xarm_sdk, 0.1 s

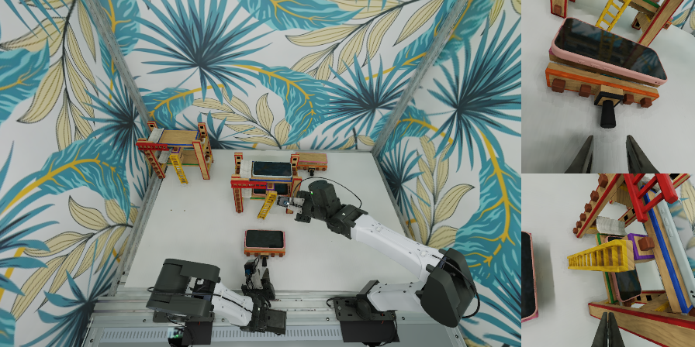R 312 -55 191, 58 55 -61, 80 -23 55, 0. L 111 43 39, 87 -20 -45, -2 -93 36, 31. Camera -114 65 896, 62 -2 -78, -1 -100 2
right.set_servo_cartesian([312.4, -55.1, 190.6, 137.7, -34.8, 101.5])
right.set_gripper_position(0)
left.set_servo_cartesian([111.1, 42.5, 39.0, 141.8, -54.7, 31.2])
left.set_gripper_position(280)

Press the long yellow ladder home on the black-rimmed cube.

right.set_servo_cartesian([318.0, -51.3, 205.0, 133.9, -35.7, 103.1])
left.set_servo_cartesian([111.1, 42.5, 39.1, 141.8, -54.7, 31.2])
left.set_gripper_position(271)
